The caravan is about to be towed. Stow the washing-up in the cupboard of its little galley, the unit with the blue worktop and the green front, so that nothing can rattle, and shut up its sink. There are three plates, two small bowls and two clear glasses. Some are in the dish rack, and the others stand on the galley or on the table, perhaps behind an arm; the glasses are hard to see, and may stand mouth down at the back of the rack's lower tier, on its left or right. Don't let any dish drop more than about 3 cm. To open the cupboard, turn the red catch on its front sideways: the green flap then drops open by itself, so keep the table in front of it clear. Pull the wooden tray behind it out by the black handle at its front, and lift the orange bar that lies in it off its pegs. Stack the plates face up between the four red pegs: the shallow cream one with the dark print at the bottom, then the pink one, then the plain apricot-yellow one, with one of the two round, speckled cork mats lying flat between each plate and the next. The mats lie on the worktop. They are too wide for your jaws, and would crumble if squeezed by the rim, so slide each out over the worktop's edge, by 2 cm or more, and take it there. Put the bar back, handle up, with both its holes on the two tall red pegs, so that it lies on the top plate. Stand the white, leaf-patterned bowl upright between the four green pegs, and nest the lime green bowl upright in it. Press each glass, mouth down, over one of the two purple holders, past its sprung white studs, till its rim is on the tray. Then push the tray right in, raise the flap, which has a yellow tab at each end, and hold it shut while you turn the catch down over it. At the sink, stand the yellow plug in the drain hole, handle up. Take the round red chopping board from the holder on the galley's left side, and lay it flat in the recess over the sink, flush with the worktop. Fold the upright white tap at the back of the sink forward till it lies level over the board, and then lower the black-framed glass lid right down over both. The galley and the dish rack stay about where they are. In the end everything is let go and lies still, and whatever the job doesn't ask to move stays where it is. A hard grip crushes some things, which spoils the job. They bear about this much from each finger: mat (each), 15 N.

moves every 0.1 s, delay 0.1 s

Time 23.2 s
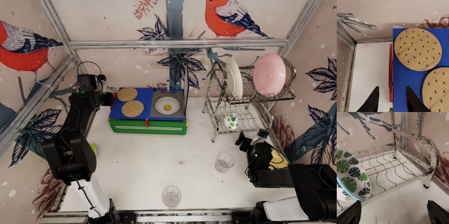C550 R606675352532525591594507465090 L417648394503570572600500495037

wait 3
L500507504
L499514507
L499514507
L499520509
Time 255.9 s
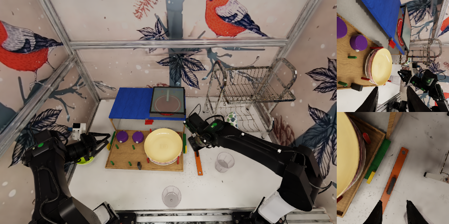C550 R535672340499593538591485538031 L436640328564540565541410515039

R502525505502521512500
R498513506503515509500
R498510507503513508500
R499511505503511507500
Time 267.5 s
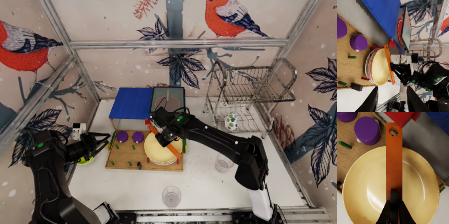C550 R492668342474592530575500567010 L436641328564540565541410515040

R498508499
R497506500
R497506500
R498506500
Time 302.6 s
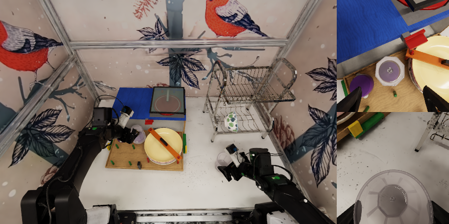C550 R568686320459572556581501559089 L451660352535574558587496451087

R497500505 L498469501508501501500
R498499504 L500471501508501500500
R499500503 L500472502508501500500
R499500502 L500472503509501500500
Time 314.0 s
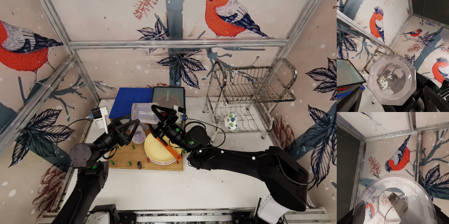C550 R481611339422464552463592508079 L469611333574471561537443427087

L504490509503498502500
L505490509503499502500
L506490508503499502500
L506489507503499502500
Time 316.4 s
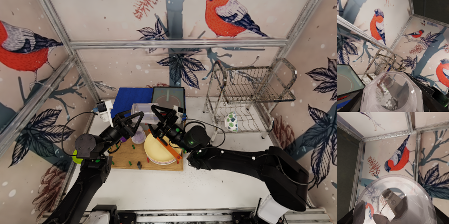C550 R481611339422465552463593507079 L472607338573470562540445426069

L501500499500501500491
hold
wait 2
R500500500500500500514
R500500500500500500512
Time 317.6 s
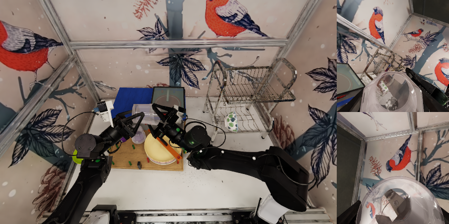C550 R481610339423463552462592508089 L473608337574471561539445426069

R523516485
R527516483499500499491 L499499501
R529518483500501499491 L498499502
R528517483500501499482 L498500502
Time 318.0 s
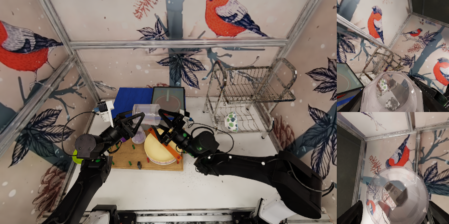C550 R488613333422465552463593507084 L473607337575471560538445426069

R533514493502504496482 L496507508500497505490
R535519504503508491482 L494514514499496510490
R538528510503510486482 L492519519497495513490
R536534511504509482482 L494516517497497515490
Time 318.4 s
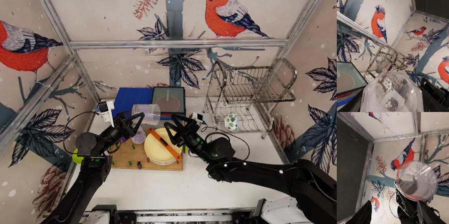C550 R501610330426460554461591515057 L472611340574475563543446428069

R533541511503507479482 L495510512498499515490
R529547512502506477483 L496506509499501514490
R527552511501504475490 L496506506499502513490
R527554510500503475500 L497507505498503512490
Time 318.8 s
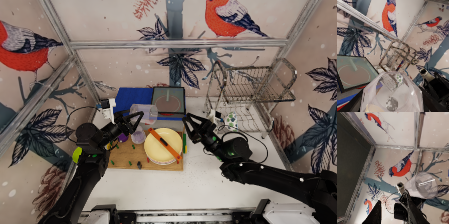C550 R516611334429462559473592527032 L469616345573488567553449433069

R527555510499503475500 L497505503498503512490
R527556508498502475500 L497502501498504511490
R527558507497502475500 L496500499498504510490
R528559506497502475500 L496501498498504510490
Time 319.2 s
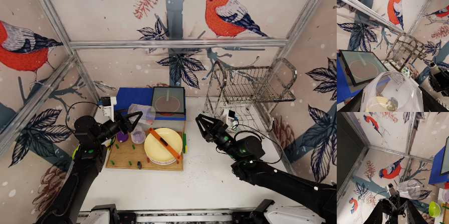C550 R529617337428469562491593535031 L466619348573498568560453435069

R515553504495500480500 L499500496498504507490
R516553503494499481500 L500499495498505506490
R520555504494500481500 L499498495498505506490
R530558505494501480500 L497496495498505507490
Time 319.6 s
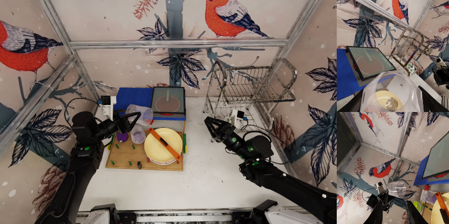C550 R539624339426478564508591540031 L464622349572507569564455438069

R520551503493500484500 L499494495500505505490
R519550501493499484500 L500495493499506505490
R522551501494500484500 L499497492498506505490
R532554503494502483500 L497495493498506506490
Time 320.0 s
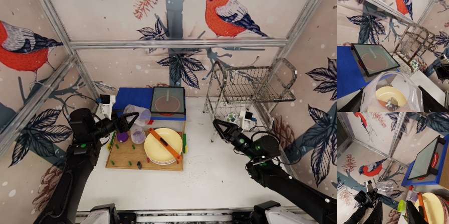C550 R549630341427485567522587543031 L461623349571514569568458440069

R522549502493501487500 L500493492500506504490
R520546501493499488500 L501494491499506504490
R524546502493500487500 L500496490498507504490
R534550505493502486500 L497494490498506505490
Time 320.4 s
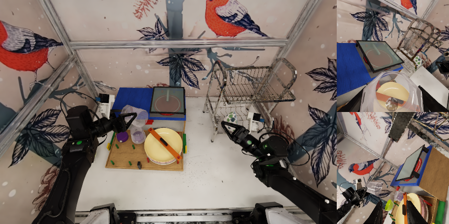C550 R557634343429490570533583546031 L459624349569519570570460441069

R523548503491501490500 L499493491499506504490
R521549503491500491500 L500495490499507504490
R524548504491500491500 L499497490498506504490
R535548508493503491500 L496498491497506505490
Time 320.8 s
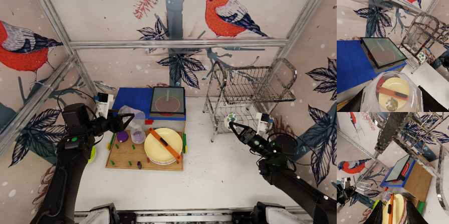C550 R568638345432495573544577546030 L456624349567526569573464442069

R525541505492501494500 L500496490498506503490
R522536505495500494500 L498498491498505504490
R525532506497501493500 L495501491498505506490
R535533510498503492500 L491502493497504508490
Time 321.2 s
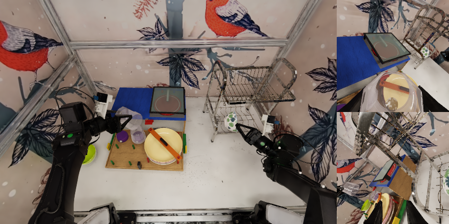C550 R578645348436500577553572544030 L453626348566532568575467443069

R526527508497502495500 L494500494498504505490
R523526510498500495500 L492506495497504507490
R524527512498500495500 L487512496496503510490
R528530515498500495500 L484513498496503511490
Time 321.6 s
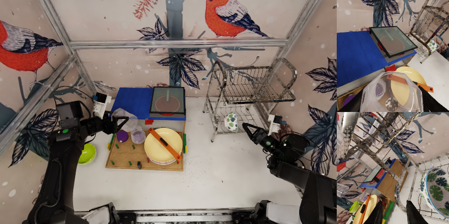C550 R589649352441502580562565544030 L447630349561542567579474445069

R522531517497497497500 L481519500496503513490
R509530520496492498500 L480523502495504514490
R502529519495491500500 L482522502496504514490
R497529518494490501500 L481524504496504514490
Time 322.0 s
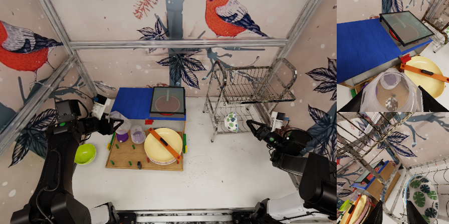C550 R596652359440503580565560547030 L440637351553554565583484446069

R494530517493489502500 L480524504496504514490
R493531516492489503500 L480522506497504513490
R491530509491491504500 L485525509497504511490
R491529502490494505500 L491526510498504509490
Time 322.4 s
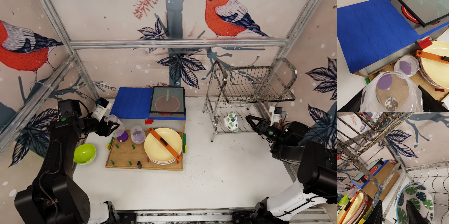C550 R597653366433502575562557554030 L431649354542568560584496446069

R492527498490496505500 L497519510500503506490
R494527498490496505500 L503517511501503502490
R494527498490497505500 L509516509501503499490
R495527498490497505500 L513517508501503497490
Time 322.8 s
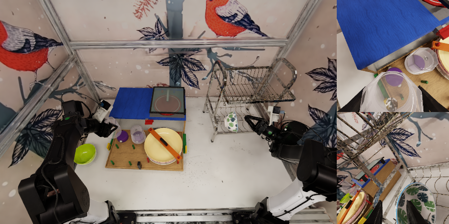C550 R596654366432502573561557555030 L427655357536571560584503446069

R496523498490498505500 L512512505500503496490
R496516498492499504500 L511508504501502495490
R497510498495499502500 L511505505501502495490
R498507498497500501500 L512506504501502495490
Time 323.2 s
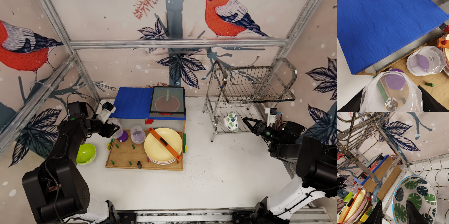C550 R596658366431505572558562552030 L428660359535572560583505445069

R500505498 L513508503499502494490
R500504498 L513508502499501494490
R500502499 L513508502499501494490
L513507502499501494490
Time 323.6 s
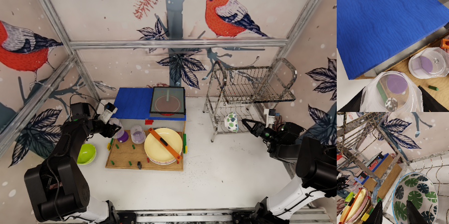C550 R595660365430506572558564551030 L429662361535572560583506445069

L511504501499501494490
L510502499499501493490
L510500498499501493490
L510500497499502493490
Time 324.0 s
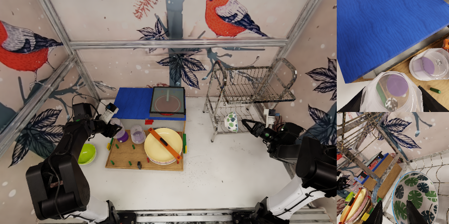C550 R595660365430506572558564551030 L429663362535572561583506445069

L511500497499502493490
L511500497499502493490
L510500497499502494490
L509499498499502495490
L508499499500502496490
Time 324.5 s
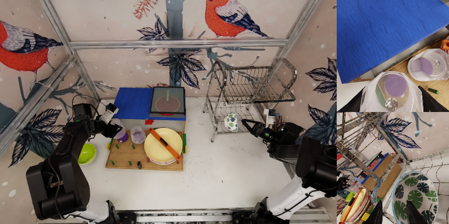C550 R595660365430506572558564551030 L430664362537571560584504445069

L506499499500502497490
L504499499
L501500499
hold
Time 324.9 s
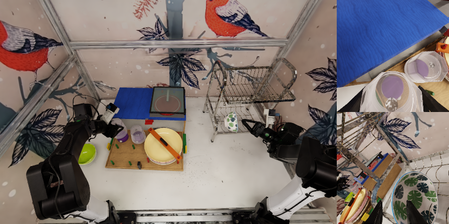C550 R595660365431506572558564550030 L432663362540570560583501444069

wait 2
L500507500
L500513500499499500490
L500519501
L499521503
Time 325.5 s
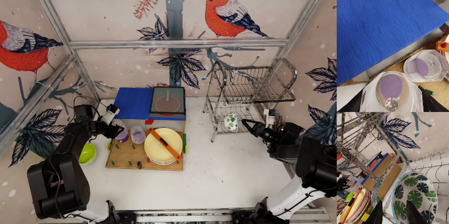C550 R595660365431506572558564550030 L433667361541571558583499444069

L498521505
L497520505
L496519503
L496519500
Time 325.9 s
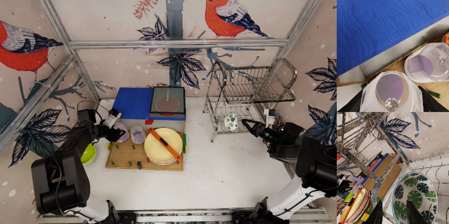C550 R595660365431506572558564551030 L433673361541570559582500443069

L496519497
L496517496497499501490
L496519495496499501490
L495521494496498501490
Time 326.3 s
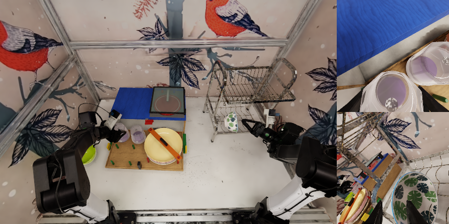C550 R595660365431506572558564551030 L433674362541567561582501443069

L495522493496498501490
L495522493496498501490
L495521493495499501490
L495521492495498501490
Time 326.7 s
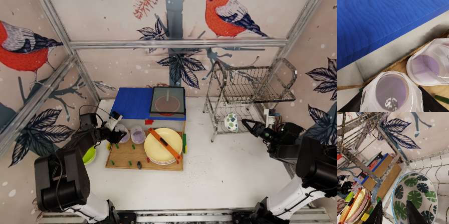C550 R595660365431506572558564551030 L433677362542567561582502443069

L495518492495498501490
L495518492495498502490
L495518492494498502490
L496518492494498502490
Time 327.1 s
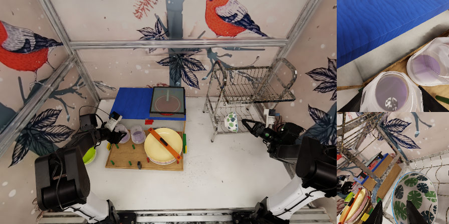C550 R595660365431506572558564551030 L433677362542566562582501442069

L495518492494498502490
L495518492494498502490
L496517492494498502490
L496517492494498502490
L496517492494498502490
L496517492494498502490
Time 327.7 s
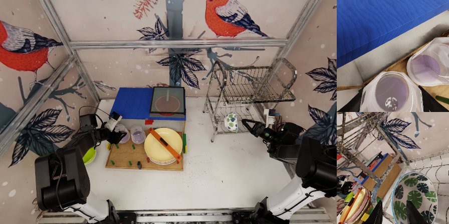C550 R595660365431506572558564551030 L433677362543566562582501442069

L495517492494498502490
L495517492493498502490
L495517492493498502490
L498504496493498502516
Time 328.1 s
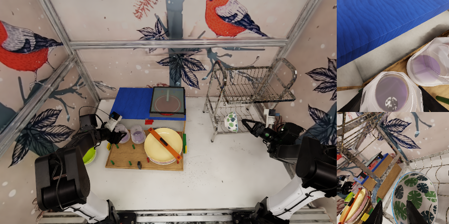C550 R595660365431506572558564551030 L433677362543565562582501442069

L500490500493498502516
L498478498494498502512
L495460500499499503500
L494453496501499503500
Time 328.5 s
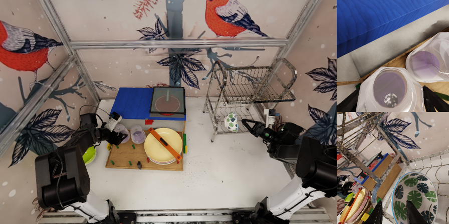C550 R595660365431506572558564551030 L432678361542570558583497444083

L492450490502499502500
L491448487503500502500
L489448486503500502500
L487452480501501504491
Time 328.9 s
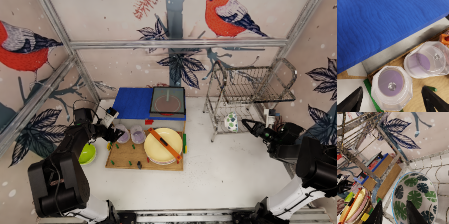C550 R595660365431506572558564551030 L430668359540571558583498444084

L486456475500502505491
L483476470496503510482
L482495467494504514482
L485504472493504514482
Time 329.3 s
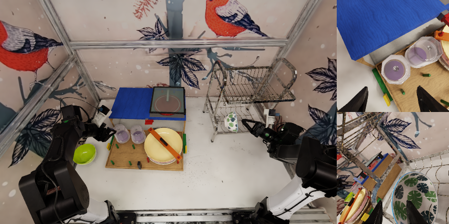C550 R595660365431506572558564551030 L424661353537574556583501444065

L481509470493505516482
L477511466491505518482
L479509469492504516483
R496502502 L477507467492505517490
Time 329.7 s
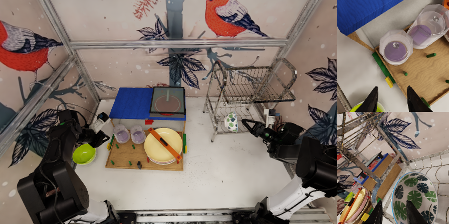C550 R595660365431506572558564551030 L418666345529583547580506440037

R492503505 L475506465491507518500
R491504505 L478503469492506516500
R488506507 L476505468491507517500
R489509508 L475506466490508518500
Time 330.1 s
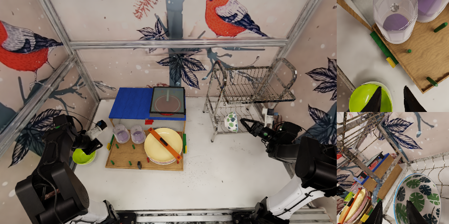C550 R593659366430506571558562552030 L411671337519590539575512435031

R491510507498500502500 L479504471491506516500
R491510508497500503500 L481504474491506516500
R492509508497501502500 L483504477492506516500
R491507508498501502500 L483504478492506515500
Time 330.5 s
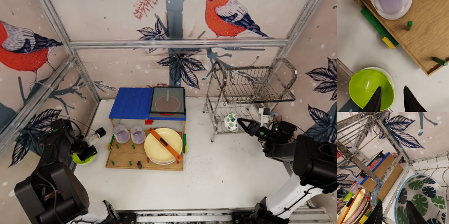C550 R590661367430506571558563552030 L406676330509595529569515429031

R494506506 L485499484495504512500
R496506506 L485497488496503512500
R496506506 L486497489497502511500
R495506506 L488498489497502510500
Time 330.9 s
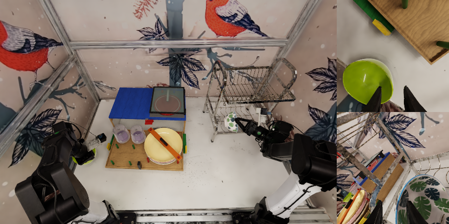C550 R588662369430505571558563552030 L402680326500598521564516425031

R495506505 L489497490497502509500
R496506505 L489495492498502509500
R497506505 L489495492498501509500
R496506505 L490496492498501508500
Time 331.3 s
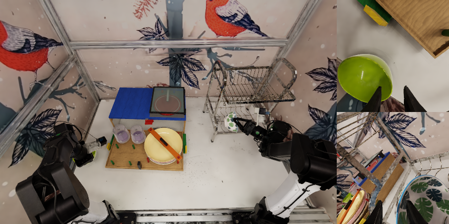C550 R586662369430505571558563552030 L400682324495598518561517422031

R497506505 L491495492498501508500
R498504504 L493493494499500506500
R499504504 L494491495500500505500
R499504504 L495490497500500504500
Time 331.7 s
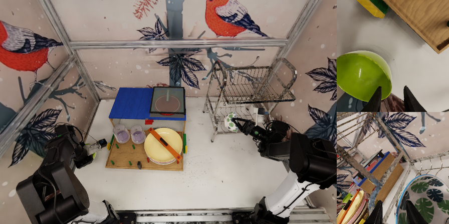C550 R586663370430506571558563552030 L399683323492598516559518421031

R499504504 L496490497500499503500
R499503503 L497490497500499503500
R500499503 L497490497501499503500
R500497502 L497490497
